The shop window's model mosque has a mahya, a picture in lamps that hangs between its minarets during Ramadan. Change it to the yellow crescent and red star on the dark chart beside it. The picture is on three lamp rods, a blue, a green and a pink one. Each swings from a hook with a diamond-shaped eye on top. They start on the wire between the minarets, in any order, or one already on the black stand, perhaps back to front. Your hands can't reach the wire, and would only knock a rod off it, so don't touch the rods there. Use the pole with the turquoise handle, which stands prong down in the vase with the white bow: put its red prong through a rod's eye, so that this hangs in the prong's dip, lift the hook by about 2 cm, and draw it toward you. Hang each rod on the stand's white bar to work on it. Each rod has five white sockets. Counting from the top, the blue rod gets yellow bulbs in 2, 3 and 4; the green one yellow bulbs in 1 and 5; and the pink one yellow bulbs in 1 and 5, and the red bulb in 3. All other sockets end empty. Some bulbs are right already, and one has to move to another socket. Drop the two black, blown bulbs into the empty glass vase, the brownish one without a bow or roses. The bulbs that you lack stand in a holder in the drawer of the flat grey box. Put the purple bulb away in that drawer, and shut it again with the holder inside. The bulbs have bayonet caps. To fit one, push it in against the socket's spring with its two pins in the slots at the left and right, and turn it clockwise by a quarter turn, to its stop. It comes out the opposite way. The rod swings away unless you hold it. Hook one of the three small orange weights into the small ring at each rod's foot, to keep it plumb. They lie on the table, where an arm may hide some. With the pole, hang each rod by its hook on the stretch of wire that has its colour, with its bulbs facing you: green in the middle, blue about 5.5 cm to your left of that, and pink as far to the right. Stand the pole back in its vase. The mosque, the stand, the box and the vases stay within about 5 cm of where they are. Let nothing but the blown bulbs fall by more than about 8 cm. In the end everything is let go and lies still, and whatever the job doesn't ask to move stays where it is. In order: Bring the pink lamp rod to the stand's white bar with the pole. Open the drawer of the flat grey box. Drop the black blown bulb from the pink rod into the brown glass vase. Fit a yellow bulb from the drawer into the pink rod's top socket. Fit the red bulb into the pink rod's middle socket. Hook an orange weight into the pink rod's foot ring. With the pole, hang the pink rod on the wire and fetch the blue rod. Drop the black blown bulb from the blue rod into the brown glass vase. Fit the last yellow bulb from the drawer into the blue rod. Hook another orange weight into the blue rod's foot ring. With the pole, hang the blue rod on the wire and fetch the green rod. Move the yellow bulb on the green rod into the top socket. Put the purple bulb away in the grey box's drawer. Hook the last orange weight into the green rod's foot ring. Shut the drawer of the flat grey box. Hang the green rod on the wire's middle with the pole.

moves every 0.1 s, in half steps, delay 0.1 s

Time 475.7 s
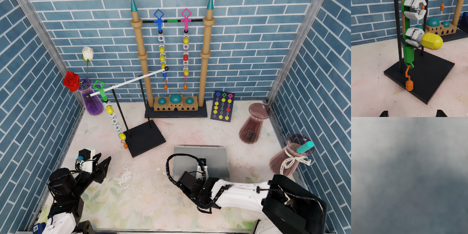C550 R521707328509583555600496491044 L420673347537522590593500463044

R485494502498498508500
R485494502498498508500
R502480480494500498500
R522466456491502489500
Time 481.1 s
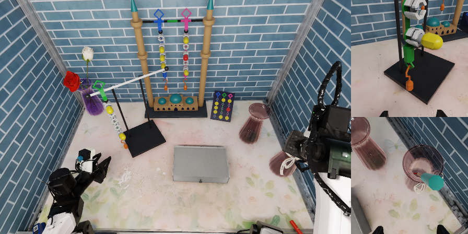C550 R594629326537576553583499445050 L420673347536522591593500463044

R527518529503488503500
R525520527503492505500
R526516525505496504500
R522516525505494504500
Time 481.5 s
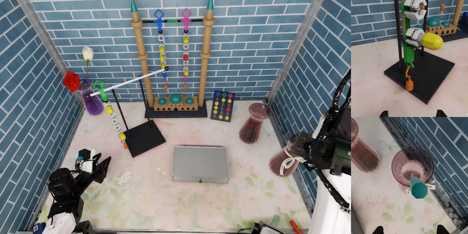C550 R599631326537577552583498444050 L420673347536522591593500463044

R518514524505494504500
R518512524505494504500
R518512524505496504500
R516514524505496506500
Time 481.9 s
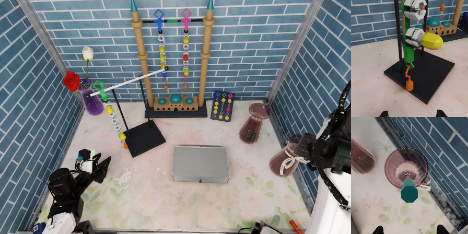C550 R602632325538577551582498442050 L420673347536522591593500463044

R513512525505494506500
R511512524505494506500
R507510525505492504500
R504508526505492504500
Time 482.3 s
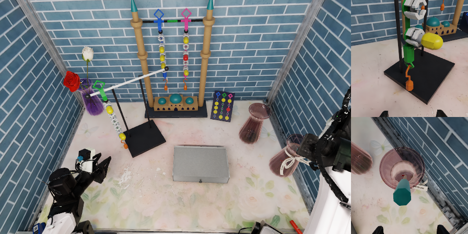C550 R604633325539578550581498441050 L420673347536522591593500463044

R504508526505492504500
R503508526505492504500
R503506526505492504500
R504506522505494504500
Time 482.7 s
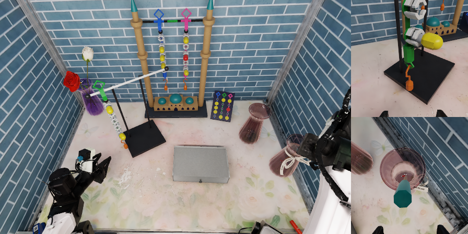C550 R604634326538578551581499442050 L420673347536522590593500463044

R502502515504496501500
R500500508
hold
hold
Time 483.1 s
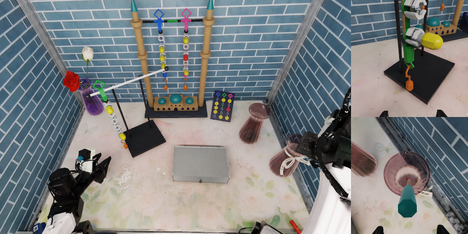C550 R605634328536577553582501443050 L420673347536522590593500463044

hold
hold
R509512513503500497500
R517520528506500495500
R519530533506500495500
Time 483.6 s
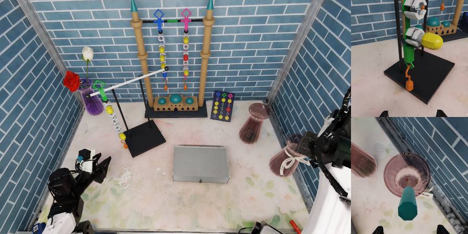C550 R605636329536577553582501443050 L420673347536522590593500463044

R519526533506500494500
R519524533506500495500
R519522533506500495500
R518526529501500498500
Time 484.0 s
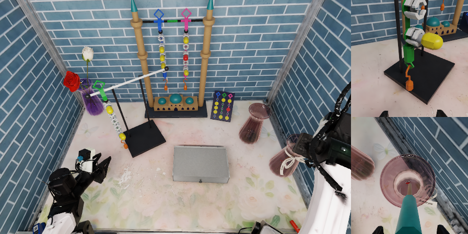C550 R607642333536576554583501444050 L420673347536522590593500463044

R514534523498500499500
R510524516
R506512508
R503496505501500498460
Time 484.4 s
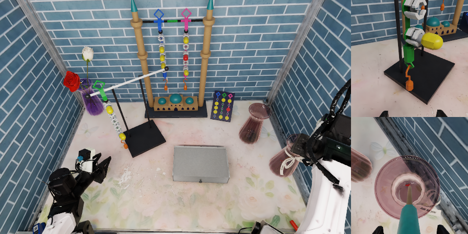C550 R609647336535577553583501444050 L420673347536522590593500463044

R503494505501500498460
R501496502501500498469
R501496502501500498481
R501496502501500498481
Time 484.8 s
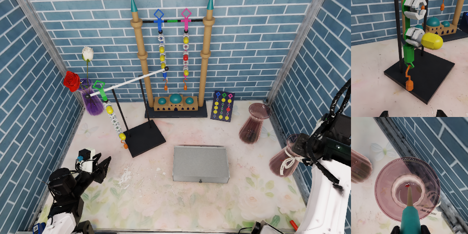C550 R609647336535577553583501444019 L420673347536522590593500463044

R501496502501500498481
R490480491498500501490
R482466478493500504490
R481442473494500505490
R482432471
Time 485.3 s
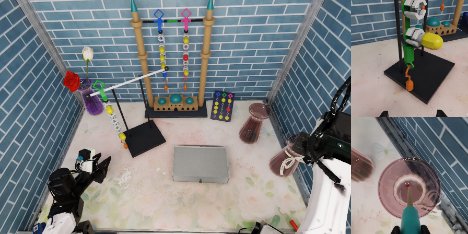C550 R608644336535577553583501445019 L420673347536522590593500463044

R483430472498500501490
R483434474498500499490
R478436468502500499490
R477434466506500495490
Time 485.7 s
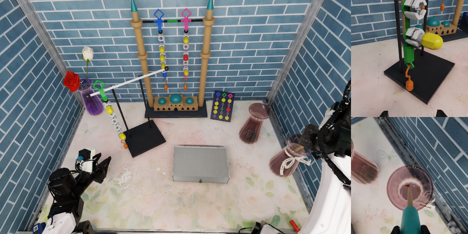C550 R607631334536575555583501445019 L420673347536522590593500463044

R472436456509500492490
R466432446514500490490
R464418445521500486490
R466404448526500483490
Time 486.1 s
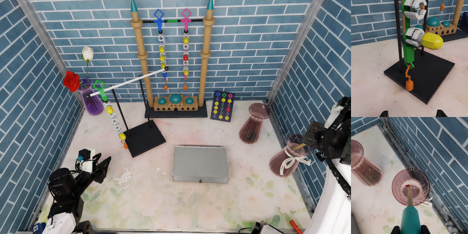C550 R604622330538571559584500445019 L420673347536522591593500463044

R471388464536498479490
R474380475541494477490
R477384487546492472490
R478390491549488471490
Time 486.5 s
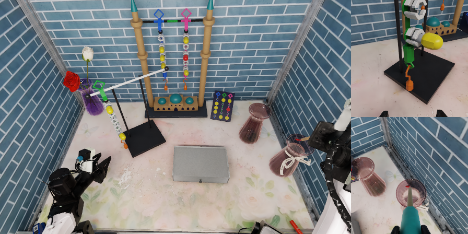C550 R600607324544556570584500446019 L420673347536522591593500463044

R480410496549486469490
R484428504548484466490
R490456512538484465490
R491466516530482463490
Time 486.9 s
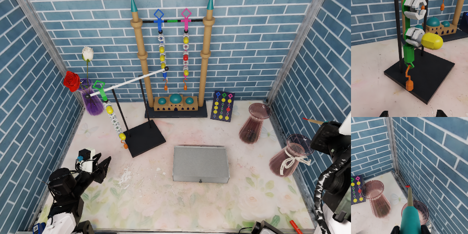C550 R596597322546534582587500451019 L420673347536522591593500463044

R484472524518478462490
R477476528510474459490
R463470533507470456490
R454472534504466453490
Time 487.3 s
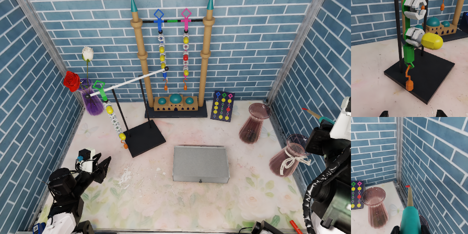C550 R594598326541524588591488461019 L420673347536522591593500463044

R449472530504468453490
R452474527504470453490
R451478523504472453490
R454478521506474452490
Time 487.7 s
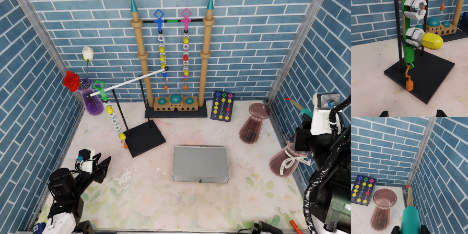C550 R585597332525519595593469482019 L420673347536522591593500463044

R452480519508474452490
R451480516510474453490
R450478514512476453490
R447478511514476454490
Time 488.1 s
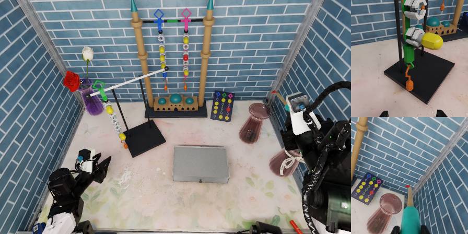C550 R575598336510516598586450499019 L420673347536522591593500463044

R445478508516476455490
R448478505516476455490
R449478503518478455490
R445478502520476456490
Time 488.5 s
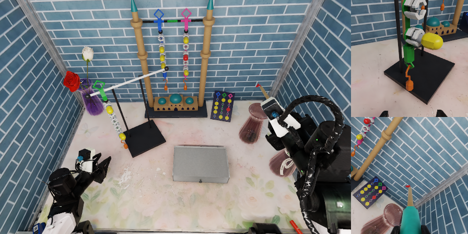C550 R565598339495513599573432512019 L420673347536522591593500463044

R442482499522476456490
R442482497523478459490
R444480493525478459490
R444478491527478460490
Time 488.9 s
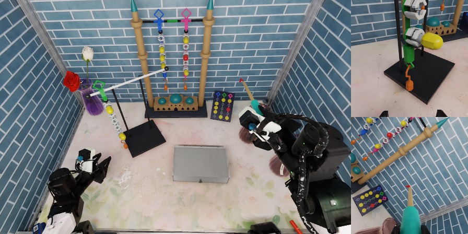C550 R553599340480510597553418520019 L420673347536522591593500463044

R445476488528478463490
R442478484530478463490
R441480480532478464490
R442480478534478464490
